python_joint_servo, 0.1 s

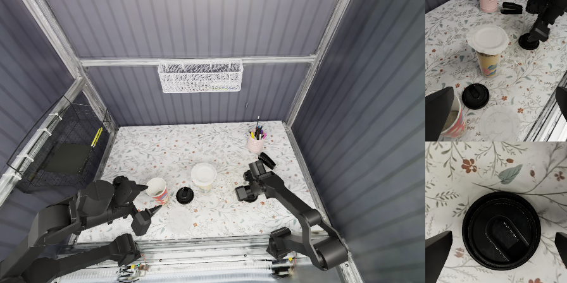R joints -33 71 38 -36 0 0, 245 -228 58, 34 10 -93, 29 -96 0, 85. L joints 1 41 73 -70 -7 -7, 111 156 325, 50 -62 -60, -77 -64 1, 84. Camera -129 -42 898, 63 -1 -78, -2 -100 -1
right.servo_j([-0.582, 1.237, 0.663, -0.633, 0.003, 0.001])
right.gripper.move(0.085)
left.servo_j([0.025, 0.716, 1.282, -1.222, -0.129, -0.115])
left.gripper.move(0.084)

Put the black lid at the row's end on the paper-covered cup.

right.servo_j([-0.580, 1.251, 0.628, -0.583, 0.004, 0.000])
right.gripper.move(0.086)
